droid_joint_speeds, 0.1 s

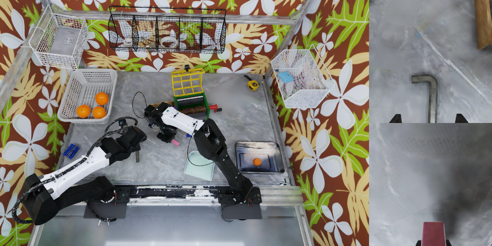R joints 51 136 117 -79 3 -7, 269 25 39, -6 -14 -99, 85 -52 2, 16. L joints -43 59 41 -47 -30 -49, 223 209 126, 60 11 -79, 19 -98 0, 45. Camera -161 -26 981, 49 -2 -87, 0 -100 2

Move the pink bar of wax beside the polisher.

[0.00, 0.02, -0.11, 0.11, 0.00, -0.01, 0.89, 0.00, 0.00, 0.00, 0.00, 0.00, 0.00, 0.50]
